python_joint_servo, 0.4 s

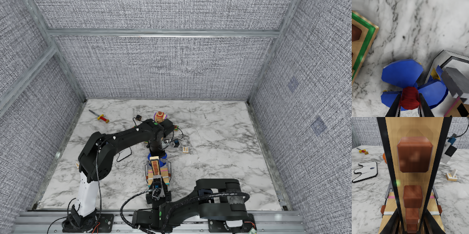R joints 92 105 46 -6 78 65, 155 14 87, 97 12 -20, 12 -99 0, 31. L joints -43 121 95 -64 0 28, 294 28 45, 0 0 -100, -95 -32 0, 24. Camera -128 -60 869, 64 -1 -77, 0 -100 1
right.servo_j([1.604, 1.835, 0.807, -0.113, 1.363, 1.138])
right.gripper.move(0.031)
left.servo_j([-0.746, 2.108, 1.658, -1.114, -0.002, 0.495])
left.gripper.move(0.024)

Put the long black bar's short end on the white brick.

right.servo_j([1.555, 1.815, 0.741, 0.119, 1.299, 0.932])
right.gripper.move(0.000)
left.servo_j([-0.745, 2.109, 1.658, -1.113, -0.002, 0.495])
left.gripper.move(0.000)
